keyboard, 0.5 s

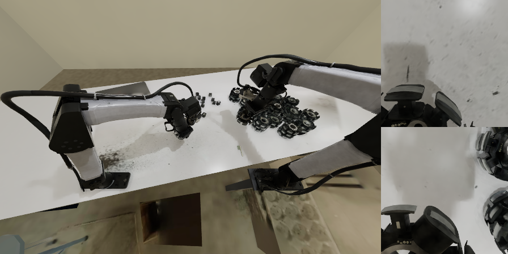R 301 433 354, -3 100 8, 90 -1 44, 35. L -35 502 281, 14 99 9, 63 -2 -77, 35. Camera 573, -1 84 54, 100 1 0

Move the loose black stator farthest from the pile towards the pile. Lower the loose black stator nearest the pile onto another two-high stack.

R> d73 w5 e8 x35 L> d33 f16 w4 x35
